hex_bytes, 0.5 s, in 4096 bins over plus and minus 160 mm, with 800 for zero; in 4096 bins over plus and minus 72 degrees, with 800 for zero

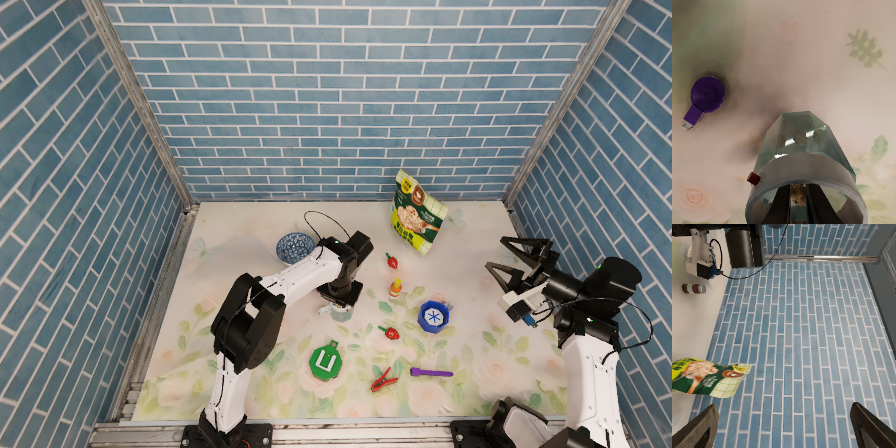R 340 583 396, -79 2 62, -3 -100 -2, 91. L 21 849 427, 4 100 7, 90 -1 -43, 13. Camera 916, 1 77 63, 100 -1 0

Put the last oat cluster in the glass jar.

8008008008008008000008078017FE7FA8117FFB23
